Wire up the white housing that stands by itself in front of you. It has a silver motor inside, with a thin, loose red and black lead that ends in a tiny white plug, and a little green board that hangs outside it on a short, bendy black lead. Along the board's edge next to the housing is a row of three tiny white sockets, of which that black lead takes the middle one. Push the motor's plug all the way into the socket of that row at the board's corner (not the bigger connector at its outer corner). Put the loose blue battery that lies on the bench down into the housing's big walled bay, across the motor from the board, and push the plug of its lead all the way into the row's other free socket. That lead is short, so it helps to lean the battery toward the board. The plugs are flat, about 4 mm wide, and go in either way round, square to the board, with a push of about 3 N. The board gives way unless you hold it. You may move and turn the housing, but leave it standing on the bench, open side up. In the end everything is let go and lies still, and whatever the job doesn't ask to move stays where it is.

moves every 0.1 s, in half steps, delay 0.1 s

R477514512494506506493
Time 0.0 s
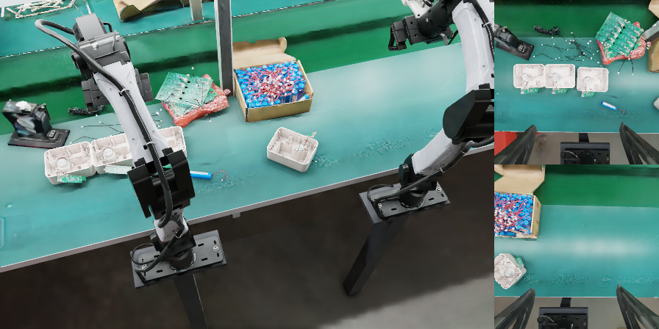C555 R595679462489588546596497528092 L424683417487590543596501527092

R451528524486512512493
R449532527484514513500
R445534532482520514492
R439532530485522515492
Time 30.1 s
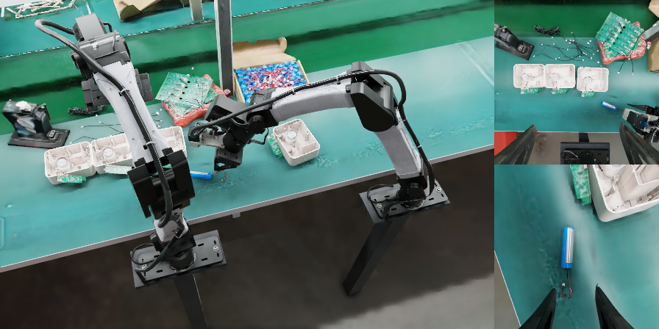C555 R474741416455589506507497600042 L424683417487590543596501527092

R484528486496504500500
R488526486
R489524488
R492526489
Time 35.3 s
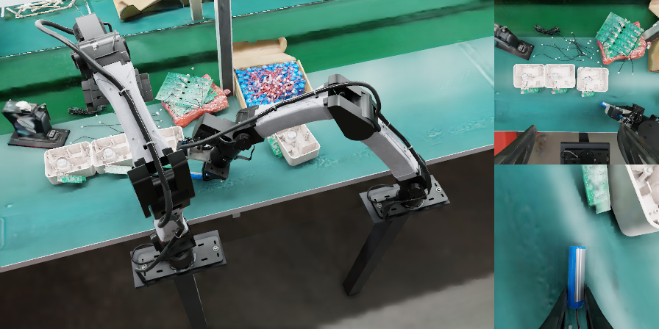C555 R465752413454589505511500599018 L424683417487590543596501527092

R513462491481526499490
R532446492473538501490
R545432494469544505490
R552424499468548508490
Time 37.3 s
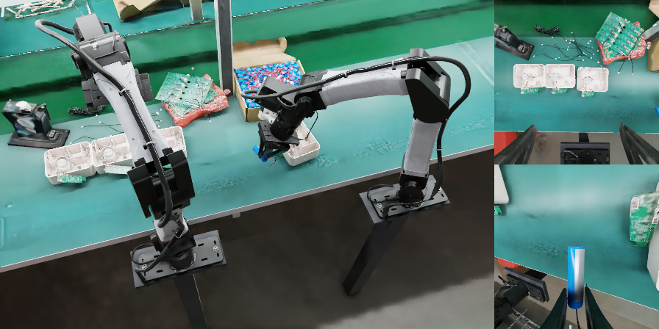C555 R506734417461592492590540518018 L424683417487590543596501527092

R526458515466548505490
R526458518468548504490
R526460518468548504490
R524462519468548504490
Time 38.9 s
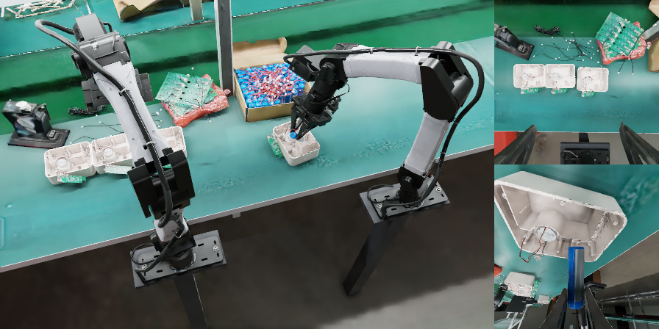C555 R527730431463590478560505420018 L424683417487590543596501527092

R491474521487522505490
R490474519489518506490
R491474521489518506490
R494476526487520505490
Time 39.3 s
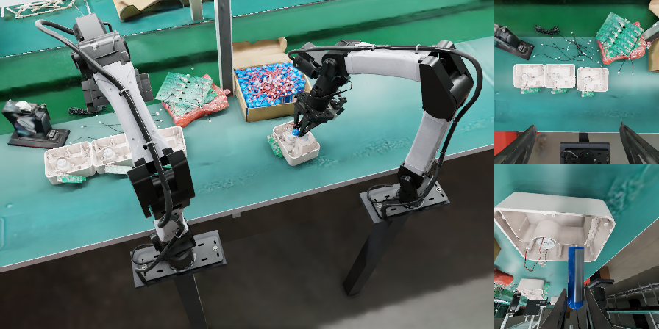C555 R529729433462590476550498413018 L424683417487590543596501527092

R495478528487522505490
R494478526488520504490
R490474519492514506490
R486474516495510507490
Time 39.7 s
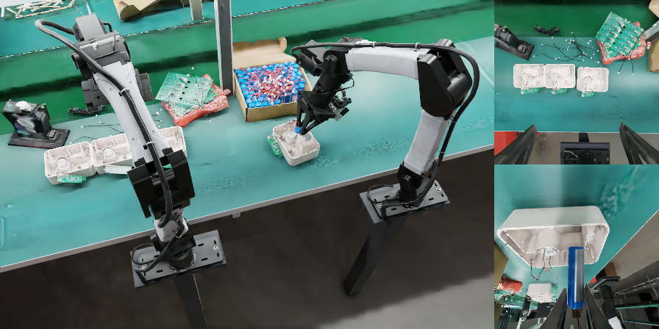C555 R531730435462589475541492409018 L424683417487590543596501527092

R482474514498506508490
R484474513498504508490
R485474515498504510490
R485474515498502510490
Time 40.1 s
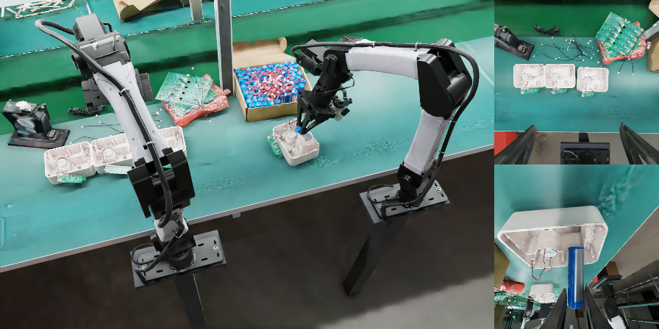C555 R531729435462589475539491409018 L424683417487590543596501527092

R488480511499502507490
R491488505
R496496500
hold
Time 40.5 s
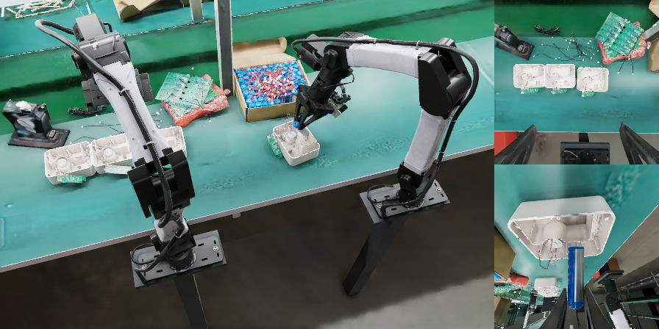C555 R529727437459587475539492408018 L424683417487590543596501527092

hold
hold
R504508503 L523518506502502492492
R505516502 L549536510506506486492
R508524502 L566548510507506478500
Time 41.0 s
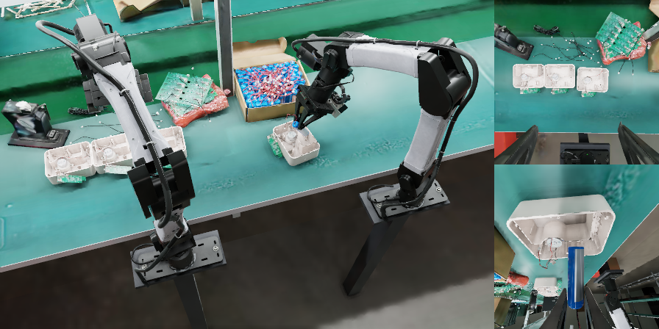C555 R529727437458587475539492408018 L424684417488590543596500527087

R511532499 L577546509509508475492
R514540497 L583544510512506471492
R515542494 L583546510512506471500
R512538493 L583548510509506470492
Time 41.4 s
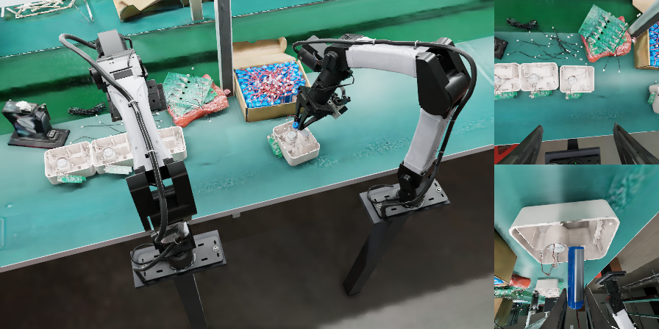C555 R530729438458587475537492408018 L435693420499589546597490522077

R512532493 L584548509509506470492
R512530493 L582546508508506468500
R511530494 L582546506508506468492
R510530493499494498490 L583546507508506468492
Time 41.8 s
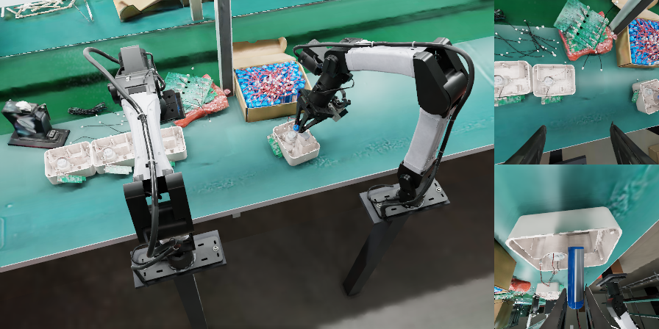C555 R530732438458587475537491407018 L447702422511585551596478517068

R511530492499494498490 L582548506506508469500
R511530492 L582548504504506469492
R511532492 L582550501504506469492
R511530492 L580548500504506469500
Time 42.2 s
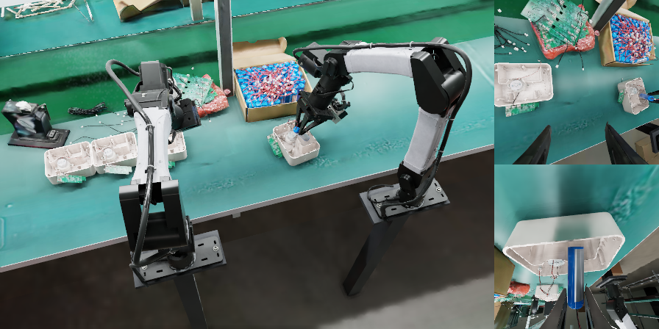C555 R530734438458587475537491408018 L458710425523580555593465511057

R512528493 L580548500504508469492
R512526493 L580548500504508469492
R510526493 L580550498502508470500
R511526492 L580550496499508469492
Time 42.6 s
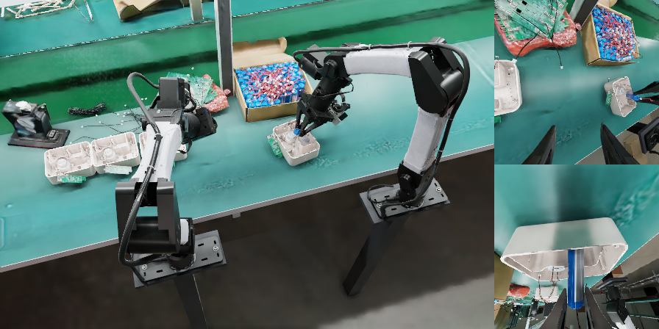C555 R531736438458587475537491408018 L470719428536573558588453504048

R511524492 L578552497499508469492
R511524492 L576556498497508470500
R511524492 L576564493494508472492
R511526492 L576564493494508472492
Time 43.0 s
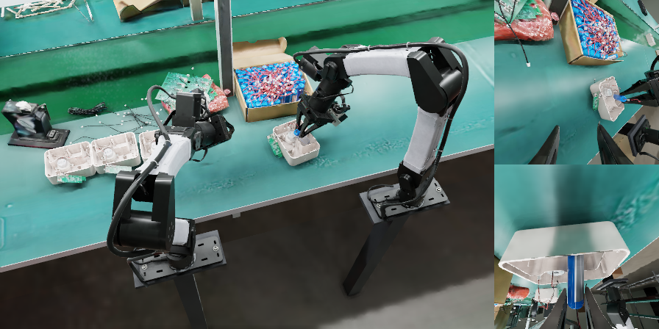C555 R531738438458587475537491408018 L482725431548563561581442497038

R511526492 L573564493493508474500
R511522492 L572566491493508474491
R511518492 L568562491491508475491
R510516493 L558560489490508478500
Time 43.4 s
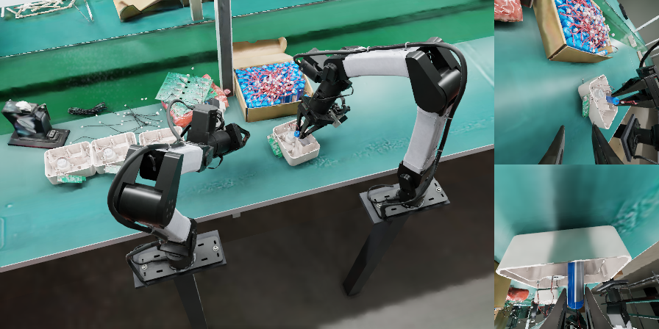C555 R531739438458587475537491408018 L494733433558553562573432490026

R509516491 L546550489491508482500
R509516491 L537544485490506485500
R508512494 L533536485492506489500
R504506495 L528532485493506490500
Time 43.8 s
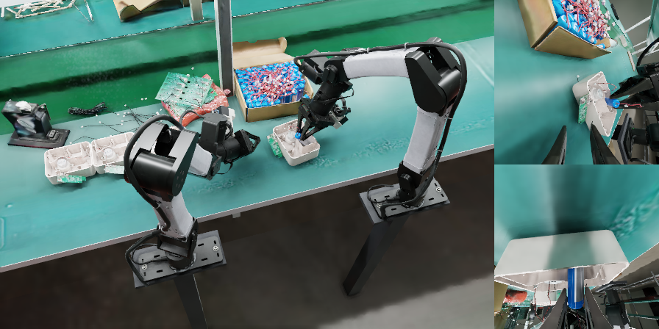C555 R532740438459587474538491408018 L501740434564547560566426488024

R503504496 L519526485494506492500
R501504497 L515524485494506494500
L517522484494506494500
L519522485494506494500
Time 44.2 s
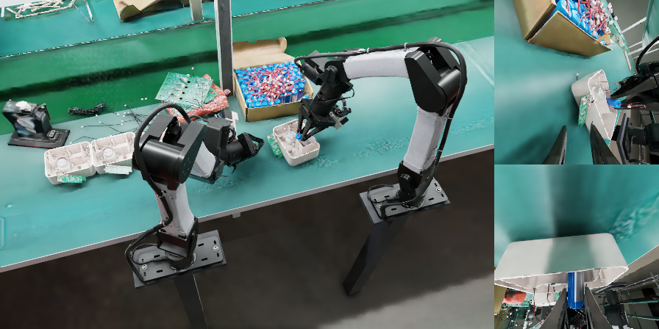C555 R533741438459587474539491408018 L504742434566545560563424488024

L519522485494506494500
L518522486496506493500
L514520484495506496500
L509518484494506497500
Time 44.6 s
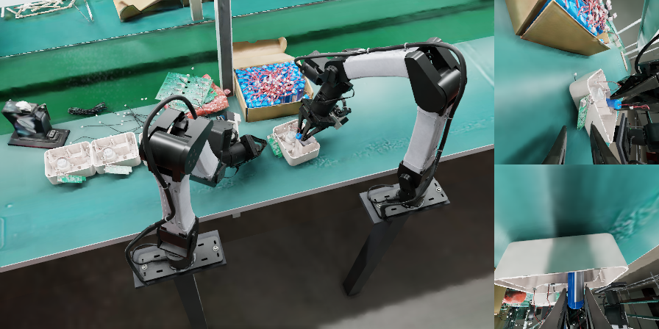C555 R533741438459587474539491408018 L506744435568542560561422486024

L508512485495506498500
L508508485496506497500
L506508486496504497500
L506508486495504498500
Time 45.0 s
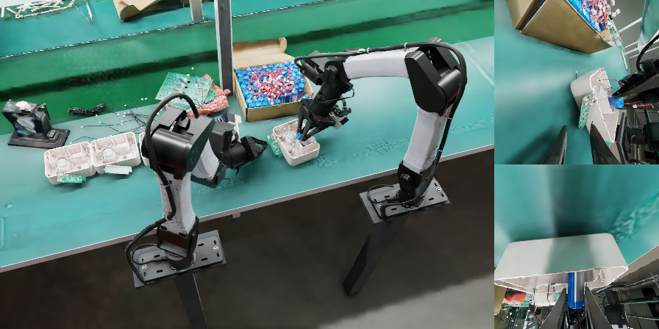C555 R533741438459587474539491408018 L506745434568542559560421487024

L505508488496504500500
L505504493
L502504495
L501504497
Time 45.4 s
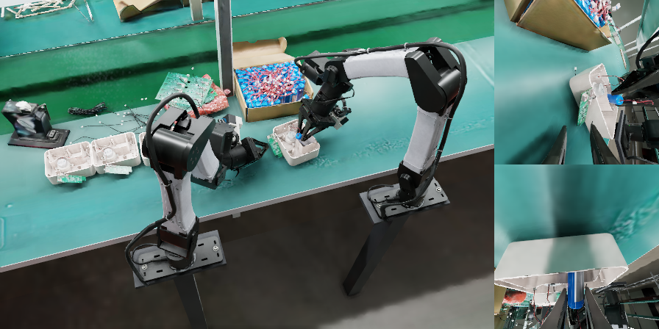C555 R533741438459587474539491408018 L507745433570542558559421486024

hold
hold
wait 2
R502502499500500500514
R502502499500500500513
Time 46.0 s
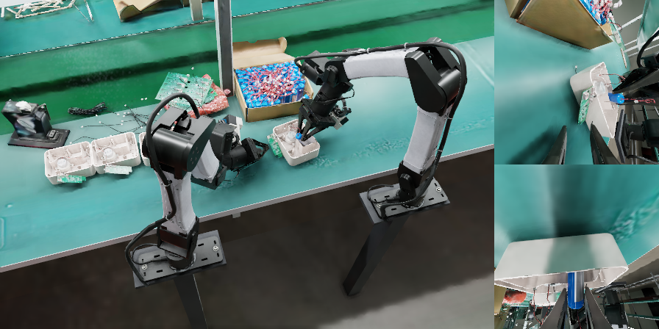C555 R533741438459587474539491408018 L507746432570543557560421487024

R502500499500500500510
R497494504
R496492505
R496492505
R499486507
R500482509
R501476511
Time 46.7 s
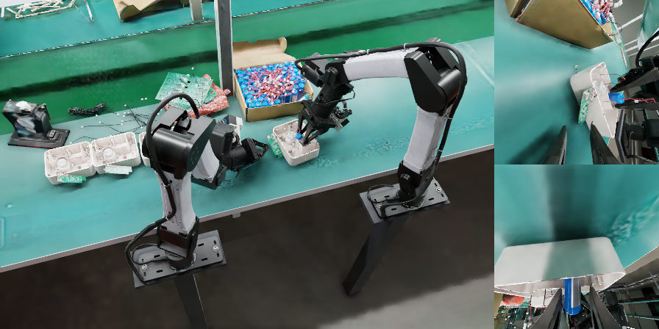C555 R533742437459587473539490409029 L507746432570543557560421487024

R501470515
R503468519
R501466520
R505450518505502504500
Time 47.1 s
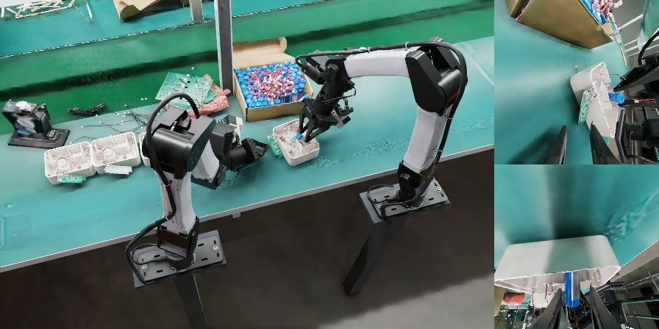C555 R534740437460587472539489409029 L507746432570543557560421487024

R507434517505502504500
R504420520506500506500
R503414523509500509500
R497436520516486509500
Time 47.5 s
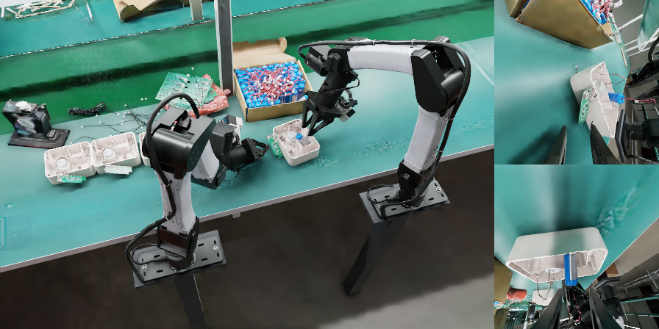C555 R536733438462588471539486409029 L507746432570543557560421487024

R493456513521474509500
R490472507524462507500
R490480507528456505500
R490486507529452503500
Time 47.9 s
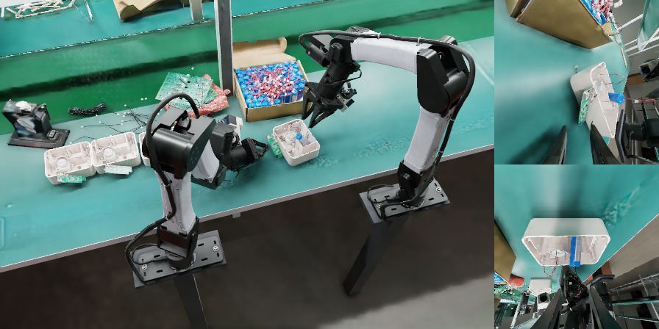C555 R535727440461588472550495413029 L507746432570543557560421487024

R492492506528452501500
R492496506527450499500
R492496506527450499500
R490496507527450499500
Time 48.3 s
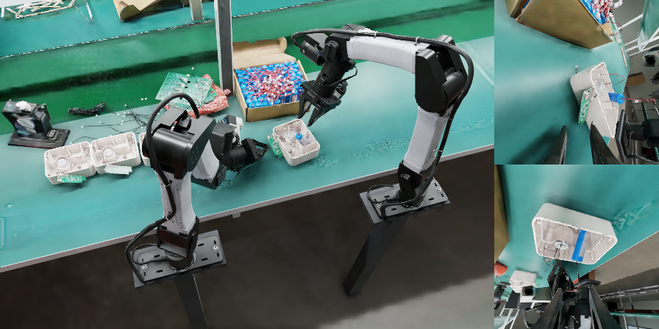C555 R533726439465590473569505428029 L507746432570543557560421487024

R493496508527450499500
R493496508525450500500
R493496508524448498500
R492494506524448498500 L506500503
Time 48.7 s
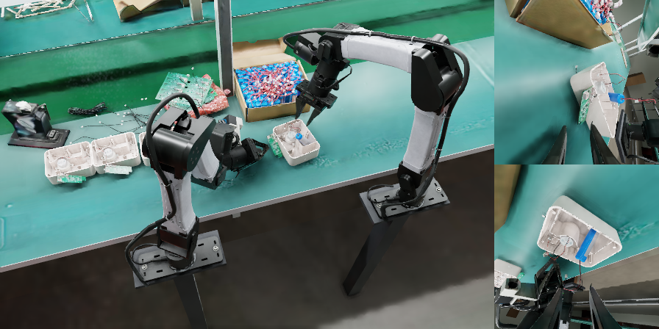C555 R532725439470592474584513447029 L507746432570543557560421487024

R492494506524448498500 L514500506503500501500
R492494506525448500500 L519498510505500502500
R491494509525448500500 L521492518510498502500
R492496506522448499496 L518488525511498499500
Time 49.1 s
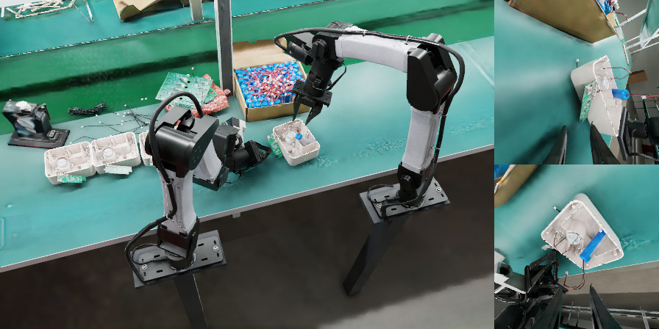C555 R530725438475594476594518472029 L509748431570545555561422487024

R492496506521446498500 L516490525508496498500
R492496506521446498500 L513494525506496499500
R493494508522446499500 L515494524
R493492508522446499500 L515492524
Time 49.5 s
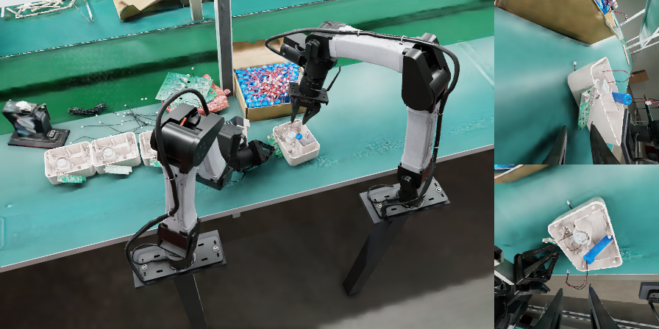C555 R529725438480595478598520498026 L512749433570544556561422485024

R492492506521446498500 L515492524
R490494507521446498500 L511490521
R492496506519446497500 L507488517
R492494506519446497500 L505486513
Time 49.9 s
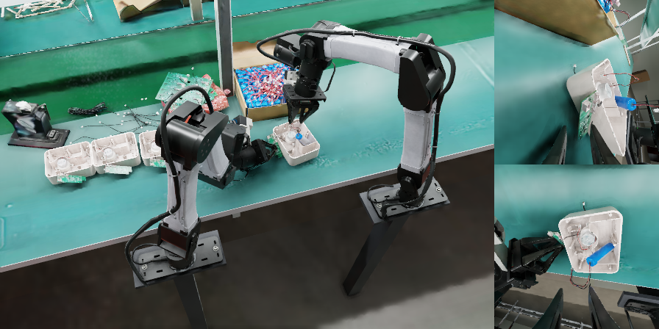C555 R527724437485597481595520526026 L513750435569544557562423485024

R492494506519446497500 L505486513
R490492507519446497500 L505486513
R492492506519446497500 L505486513
R490494507517444498495 L503488510
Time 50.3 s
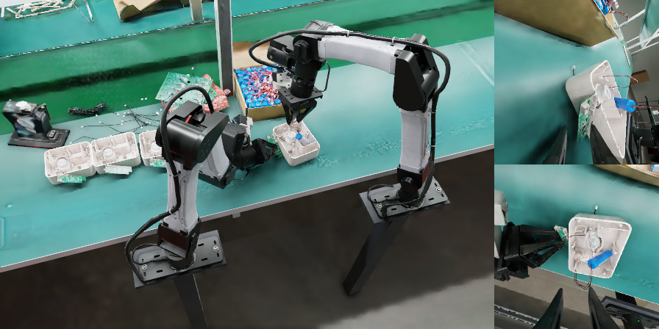C555 R526724437490598484585517551026 L514749435569543557562423484024

R492494506516444496495 L501494506
R495494507512460498500 L499496503
R498494508510476497500
R500494509508488498500
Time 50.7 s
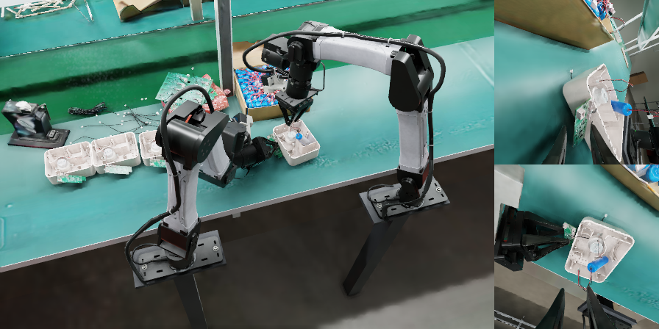C555 R525723437493599486570514570023 L514748436569542558561422484024

R498494508508494498500
R499496507506496499500
R498496505505496497500
R498496505
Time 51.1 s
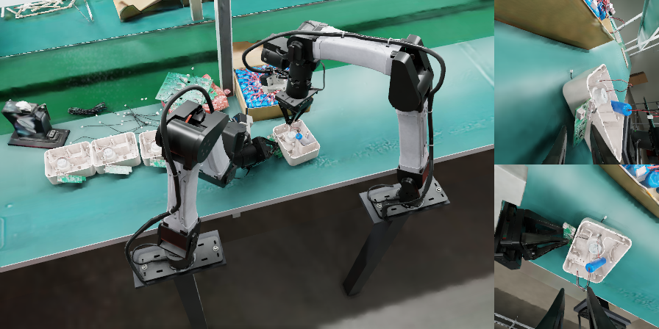C555 R525723437494599488568513572023 L514748436569542558561422484024

R497498504
hold
hold
hold
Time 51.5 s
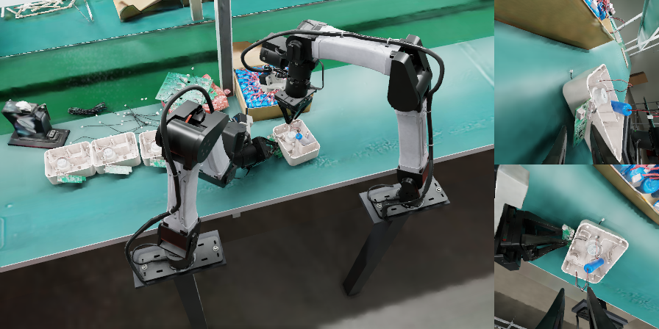C555 R524723438495599489567511573023 L514748436569542558561422484024

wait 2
L505500502500502500491
L509500504500502500491
L507492505
L503490501
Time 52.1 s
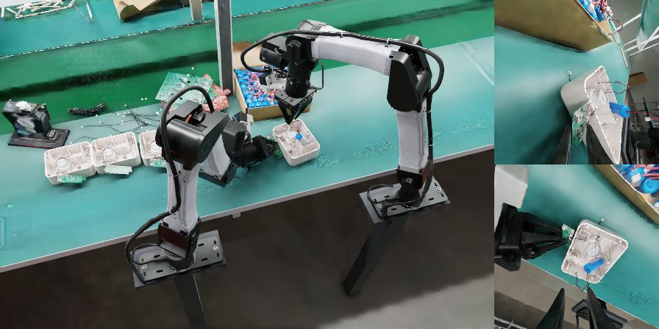C555 R524723438495599489567511573023 L514748437570542559561422484016

L501486497
L502476499
L503472501
L504480503
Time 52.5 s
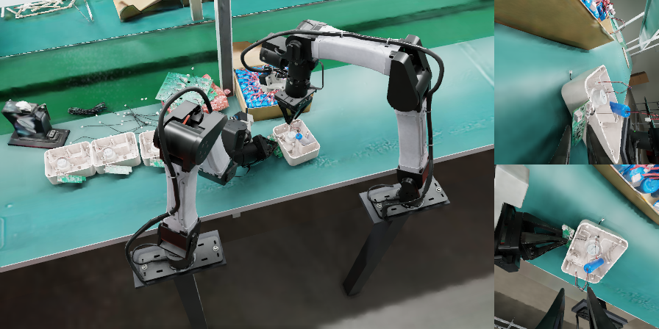C555 R524723438495599489567511573023 L514747437569544558561422485016

L504484503504500498484
L504486503502500499484
L503488501502500499494
L503488501502500499495
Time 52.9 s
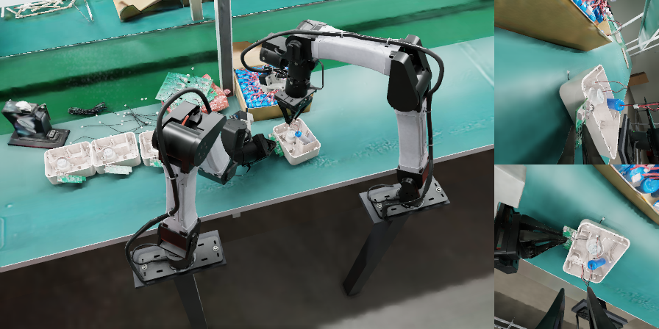C555 R524723438495599489567511573023 L514747437569543558561422485006

L503488501
L503490501
L503484501
L501478502
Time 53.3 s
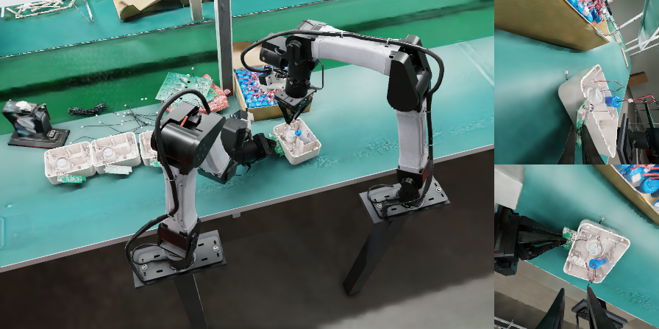C555 R524723438495599489567511573023 L514746437569543558561422485005

L502480504
L502486504
L502494504
hold
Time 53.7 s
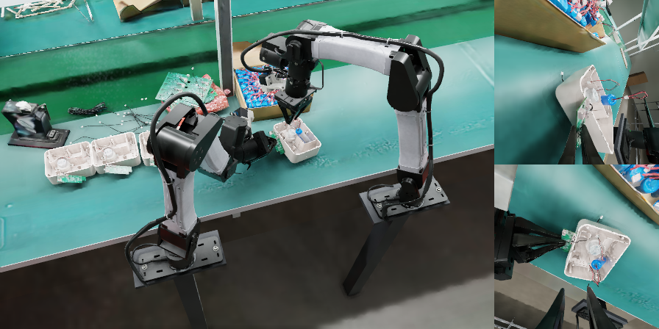C555 R524723438495599489567511573023 L514743437569543558561422485005

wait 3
L501498502502500499514
L500498500502500499506
hold
hold
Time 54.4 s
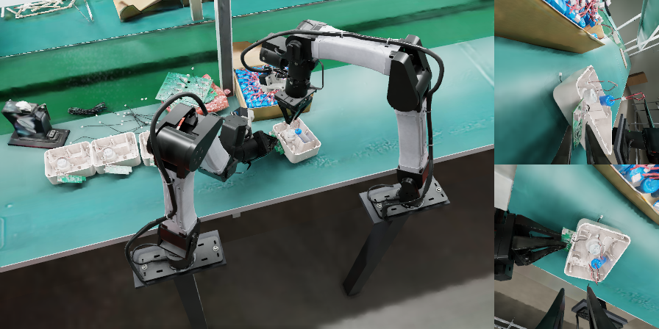C555 R524723438495599489567511573023 L515743437569543558561422484012

hold
hold
L499504498
L502506499
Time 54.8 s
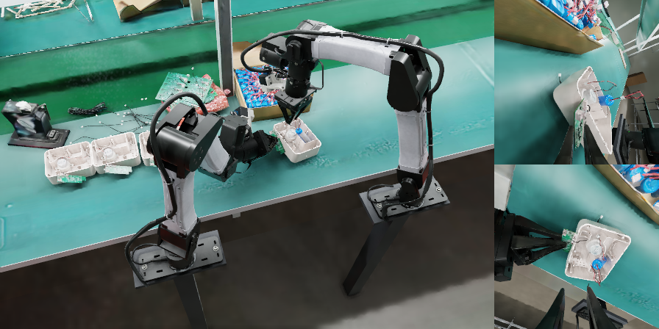C555 R524723438495599489567511573023 L515743437570542558561422484010

L505508502
L505510502
L503510501
L503512501
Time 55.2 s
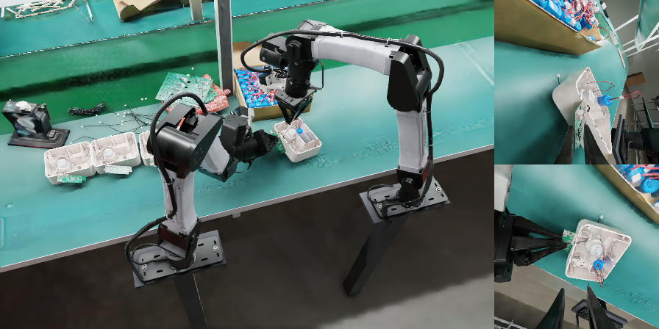C555 R524723438495599489567511573023 L515742437570541559560422483010

L503512501
L503512501496500502490
L503512501496500502490
L502512499
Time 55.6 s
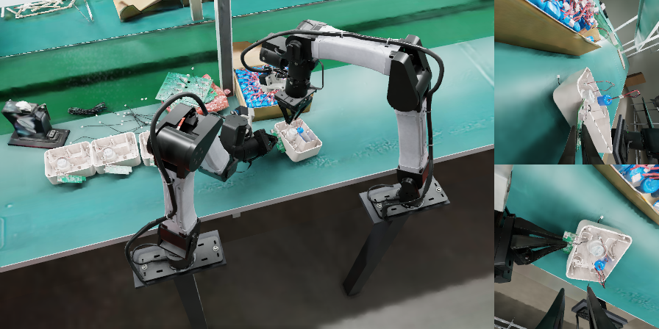C555 R524723438495599489567511573023 L515742438570541559560422483005

L502514499
L499512498
L499510498
L499504498
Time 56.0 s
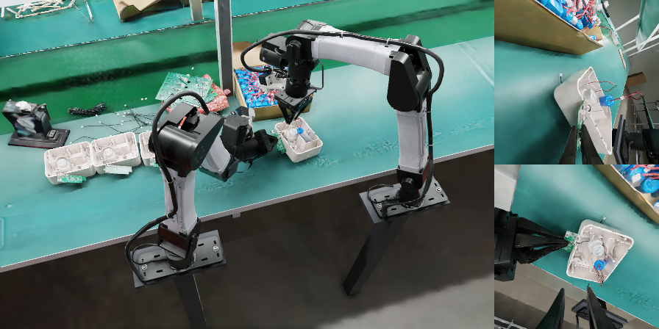C555 R524723438495599489567511573023 L515743438569542559561422484004

hold
hold
hold
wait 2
L500504500500500500517
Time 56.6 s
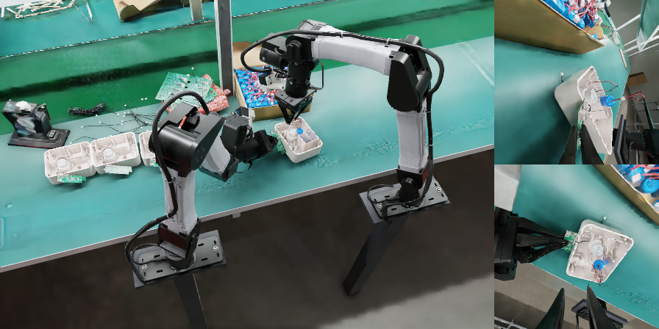C555 R524723438495599489567511573023 L515743438569542558561422484004

L500506500500500500517
L497512499500498500512
L496512497
L494516497501496497500
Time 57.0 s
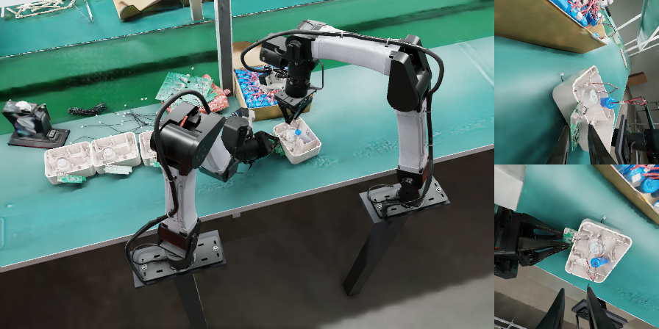C555 R524723438495599489567511573023 L516744438569542558561422484020

L491522491499494498500
L489524488496494500500
L487528484495494503500
L485528485496492502500
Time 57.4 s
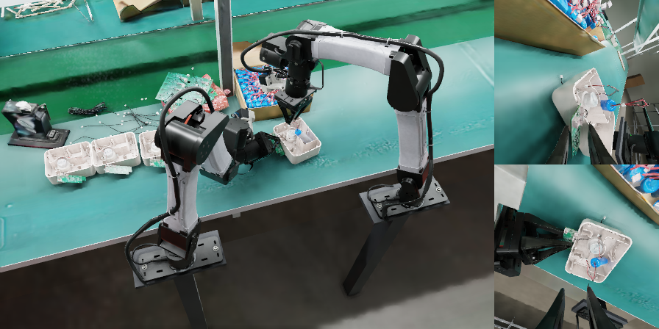C555 R524723438495599489567511573023 L516745438569540560559421483020

L485526485496494502500
L487526489495496503500
L492518493495496503500
L492514493
